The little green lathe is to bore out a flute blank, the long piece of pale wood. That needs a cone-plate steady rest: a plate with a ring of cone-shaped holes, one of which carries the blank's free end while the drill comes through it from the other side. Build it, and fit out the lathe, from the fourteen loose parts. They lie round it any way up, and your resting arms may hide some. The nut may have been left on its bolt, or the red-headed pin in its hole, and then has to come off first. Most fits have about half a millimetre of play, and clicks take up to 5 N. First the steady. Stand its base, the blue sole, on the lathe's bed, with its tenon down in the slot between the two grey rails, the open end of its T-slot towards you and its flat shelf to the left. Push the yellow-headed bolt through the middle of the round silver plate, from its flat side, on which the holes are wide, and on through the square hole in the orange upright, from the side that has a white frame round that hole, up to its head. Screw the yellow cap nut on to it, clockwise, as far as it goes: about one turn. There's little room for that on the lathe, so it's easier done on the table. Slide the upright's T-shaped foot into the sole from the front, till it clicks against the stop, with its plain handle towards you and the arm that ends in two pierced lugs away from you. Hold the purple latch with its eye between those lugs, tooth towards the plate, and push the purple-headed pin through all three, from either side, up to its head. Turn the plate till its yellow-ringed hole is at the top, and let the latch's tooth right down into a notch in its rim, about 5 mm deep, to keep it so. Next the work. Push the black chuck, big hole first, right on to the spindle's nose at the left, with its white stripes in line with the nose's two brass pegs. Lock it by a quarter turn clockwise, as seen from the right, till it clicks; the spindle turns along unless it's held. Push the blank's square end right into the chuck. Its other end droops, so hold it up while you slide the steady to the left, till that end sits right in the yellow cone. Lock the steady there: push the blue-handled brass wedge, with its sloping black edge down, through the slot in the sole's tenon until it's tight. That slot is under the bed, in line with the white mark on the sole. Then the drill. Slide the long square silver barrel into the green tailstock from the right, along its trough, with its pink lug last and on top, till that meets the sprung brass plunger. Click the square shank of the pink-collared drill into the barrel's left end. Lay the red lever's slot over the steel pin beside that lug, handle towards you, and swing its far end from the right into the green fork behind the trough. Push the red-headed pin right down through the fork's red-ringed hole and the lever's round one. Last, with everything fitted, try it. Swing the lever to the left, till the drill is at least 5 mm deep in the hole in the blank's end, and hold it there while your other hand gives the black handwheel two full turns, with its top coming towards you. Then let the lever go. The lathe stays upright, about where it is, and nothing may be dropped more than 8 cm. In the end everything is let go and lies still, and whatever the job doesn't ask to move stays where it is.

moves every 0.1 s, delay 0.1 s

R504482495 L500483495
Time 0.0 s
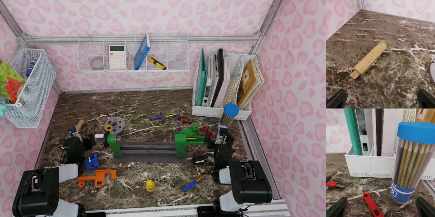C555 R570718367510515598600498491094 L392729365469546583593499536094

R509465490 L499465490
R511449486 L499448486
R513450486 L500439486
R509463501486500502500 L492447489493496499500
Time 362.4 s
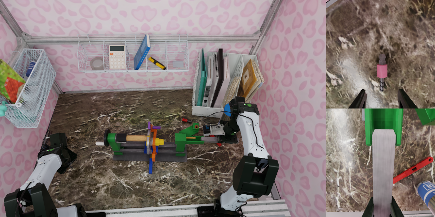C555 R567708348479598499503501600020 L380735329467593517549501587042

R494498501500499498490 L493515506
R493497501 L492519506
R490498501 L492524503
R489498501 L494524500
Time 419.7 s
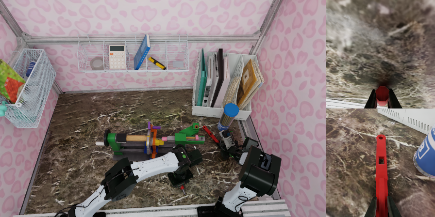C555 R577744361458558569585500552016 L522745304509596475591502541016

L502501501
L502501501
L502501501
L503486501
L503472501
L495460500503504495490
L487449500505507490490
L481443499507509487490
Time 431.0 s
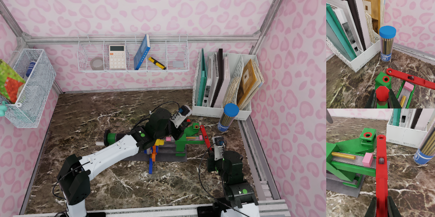C555 R554704334481554582598502522016 L531682358578539549552502415015

R487498501502483498490
R487498501502488499490
R488498501501490500490
R488498500501491501490
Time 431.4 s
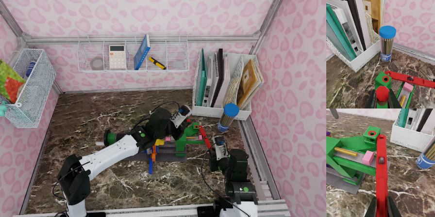C555 R555704334475554580595499530016 L531682358578539549552502415015

R489498500501492501490
R489498500500493501490
R493498500500495501490
R496498499
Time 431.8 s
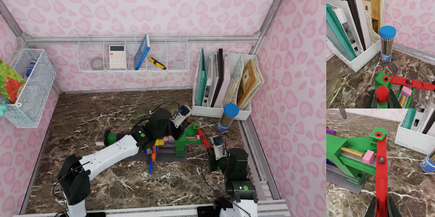C555 R552704335470554579593500536016 L531682358578539549552502415015

R498498499
R499498499
R500498499
R500498499
R500498499
R500498499
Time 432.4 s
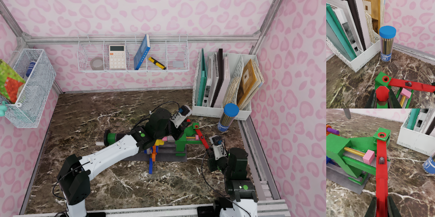C555 R552704334469554578593500537016 L531682358578539549552502415015

R500498499
hold
hold
hold
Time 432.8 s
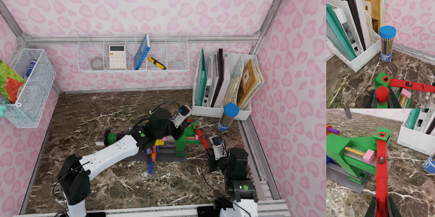C555 R552704334468555578593500537016 L531682358578539549552502415015

R501499501 L512500504
R501500501 L521500506500501499490
L522500507
L520503504499500499490
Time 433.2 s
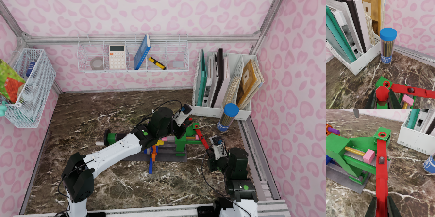C555 R552704334468555578593500538016 L534682361578538549552502415015

L517502502
L516501503
L512501502
L509502502
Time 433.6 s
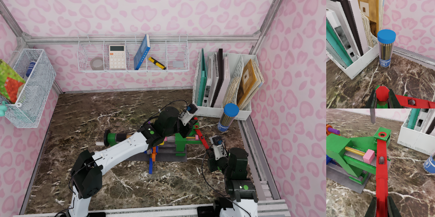C555 R552704334468555578593501538016 L540684362579538548552501414015

L507502501499500500490
L507502501
L507503500
L506504500
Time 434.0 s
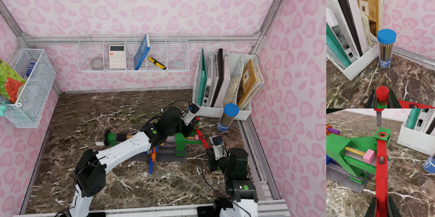C555 R552704334468554578593501538016 L542686363579538548552501414015

L506504499
L505501499
L504498499
L503496499
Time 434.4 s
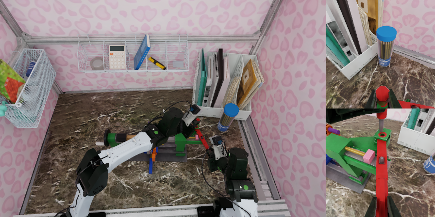C555 R552704334468554578593500538016 L543688363579540548552501414015

L503495500
L503495500
L503495499
L502496499
L501498499
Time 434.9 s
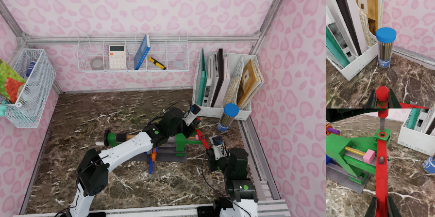C555 R552704334468554578593500538016 L543687363579539548552501414015

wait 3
L500502501
L500504501502499501490
L500506501
L499509501
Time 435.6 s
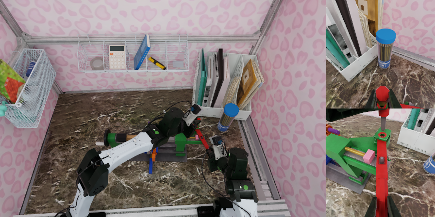C555 R552704334468554578593500538016 L543687363579538548552501415015

L499511499
L499514499
L499517498
L498520498499500503490
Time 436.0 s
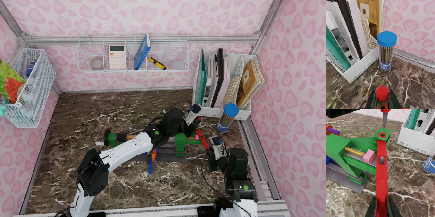C555 R552704334468554578593500538016 L544686364579536550553502415015

L498522498499501503490
L498522498498501504490
L498521498499501503490
L498520498499501503490
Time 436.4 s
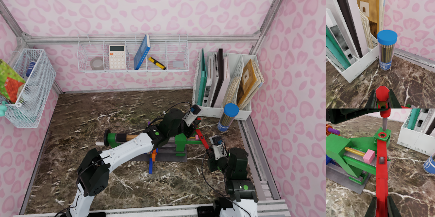C555 R552704334468554578593500538016 L544688364579536550553502415015

L498518498499501503490
L498516498499501503490
L498515498499501503490
L498514498499501503490
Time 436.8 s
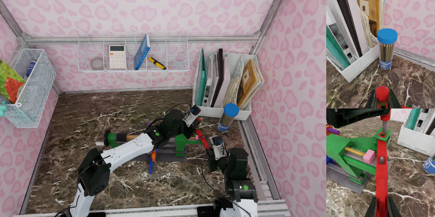C555 R552704334468554578593500538016 L544689364579536550553502415015

L498515498499501503490
L498515498499501503490
L498514498499501503490
L498512498499500503490
L497512498498500504490
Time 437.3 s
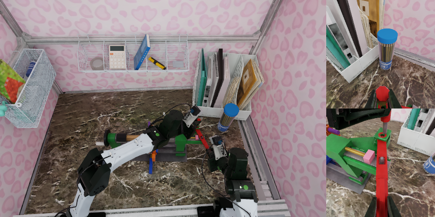C555 R552704334468554578593500538016 L544689364579535550553502415015

L497512498498500504490
L498512497498500504490
L497512498498500504490
L497512498498500504490
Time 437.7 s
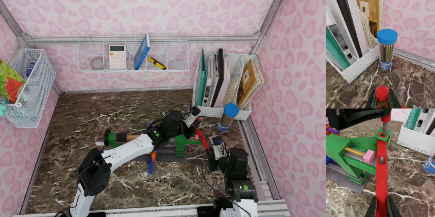C555 R552704334468554578593500538016 L544689364579535550553502415015

L497512498497500504490
L498512498497500504490
L497511498497500504490
L498510498498500503490
L498510498498500503490
L498509498498500503490
L498509498498500503490
L498509498498500503490
L498509498498500503490
L498509498498500503490
L498509498498500502490
L498509498498500502490
L498508499498500502490
L499508499498500502490
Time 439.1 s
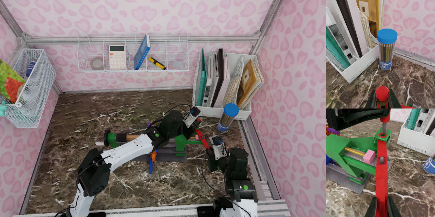C555 R552704334468554578593500538016 L544689364579535550553503415015

L500508499498500502490
L500508499498500502490
L499508500498500502490
L499508499498500502490
L499504500
L500500500
L499499499498500503490
L499499498499501503490
L500494501
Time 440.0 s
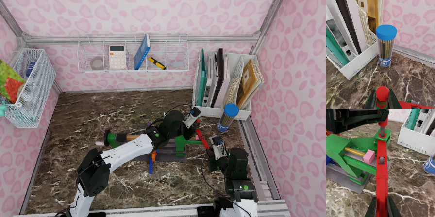C555 R552704334468554578593500538016 L543691363578538549552503415015

L500493501
L500493501
L500493501
L500493501
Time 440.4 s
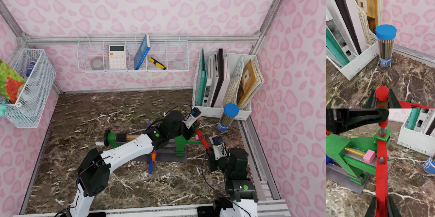C555 R552704334468554578593500538016 L543691363578538549552504415015

L500493502
L500493501
L500493501
L500493501
L500493501
L500493502
L500493502
L500493501
L500495501
L500497502499500500490
L500499501
L500501501
L500502502499499499490
L500504502
L500505501
L500506501498499499490
L500504501
L500503501
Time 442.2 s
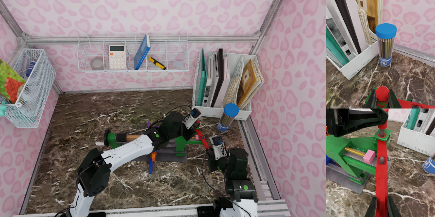C555 R552704334468554578593500538016 L543692363578538549552504415015

L500503501
L500503501
L500503501
L500503501
L500503501
L500503501
L500503501
L500503501
L500503501
L500502501
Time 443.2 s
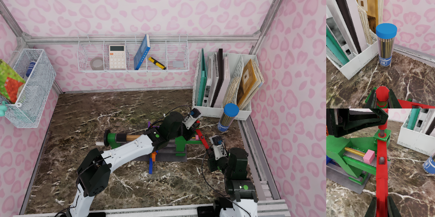C555 R552704334468554578593500538016 L543692363578538549552503415015

L500502501
L500504501
L500506501
L500507501
L500509501
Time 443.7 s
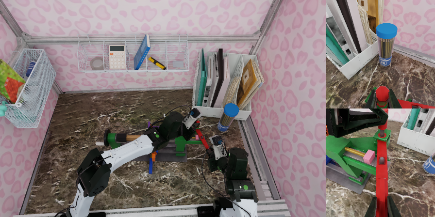C555 R552704334468554578593500538016 L543692363578538550553502415015

L499514501498500502490
L498520500497500503490
L497526500496500505490
L496531499495500507490
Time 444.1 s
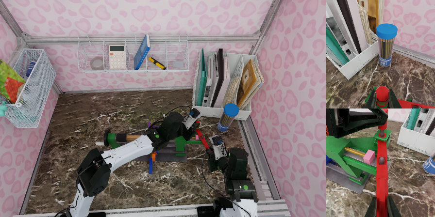C555 R552704334468554578593500538016 L543692363578537550553502415015

L496537498494500508490
L495543497493500510490
L494548497492500511490
L492554496491500513490
L492554497491500513490
L493553496491500513490
L495544497493500510490
L497535499495500507490
L498527500497500504490
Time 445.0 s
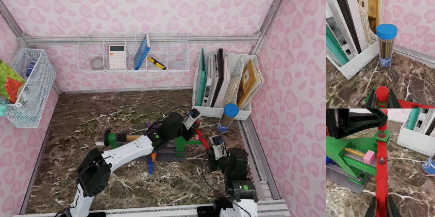C555 R552703335468554578593500538016 L543692363579537550553502415015

L501517502499500501490
L501517502
L501518502
L500518502498500503490
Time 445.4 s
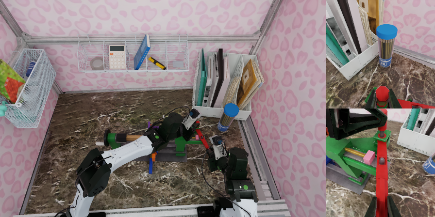C555 R552703335468554578593500538016 L543692363579536550553502415015

L501518502498500503490
L501518502498500503490
L501518502498500503490
L501518502498500503490
L501518502498500503490
L501518502498500503490
L501518502498500503490
L501518502498500503490
L501518502498500503490
L501518502498500503490
R500501500500500500509 L501518502498500503490
L501518502498500503490
L501518502498500503490
L501518502498500503490
L501517502
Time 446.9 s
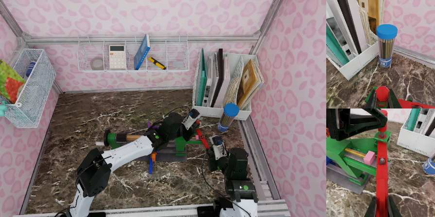C555 R552703335468553578593500538016 L543693363579536550553502415015

L501516502
R500502500 L500504501
L500503501
R501502500 L500503500
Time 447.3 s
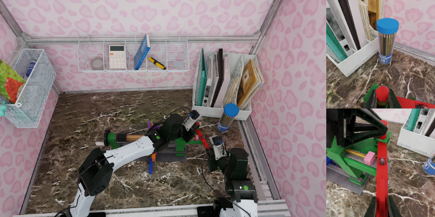C555 R552703335468553578593500538016 L543696363578539550553501415015

R501502500 L500503500
R501502500 L500503500
L500503501
L500503500
L500503500
L501503500
L500503501
L500503500
L500503500501501500522
L501503500501501500522
L501502501501501500518
L502494503502500498500
L502494504502499498500
